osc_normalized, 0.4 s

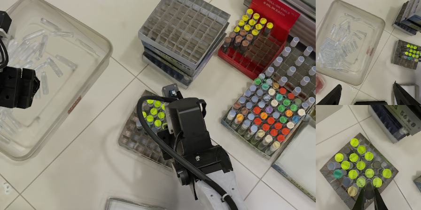R 309 -37 104, 48 29 -83, 52 -86 0, 13. L 270 254 308, 45 -5 -89, 2 -100 6, 78. Camera 52 -58 970, 33 7 -94, 22 -98 0

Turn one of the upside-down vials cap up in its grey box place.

[-0.082, -0.048, 0.324, 0.094, -0.175, -0.001, 1.00, 0.031, -0.150, -0.087, -0.279, 0.038, 0.069, -0.40]
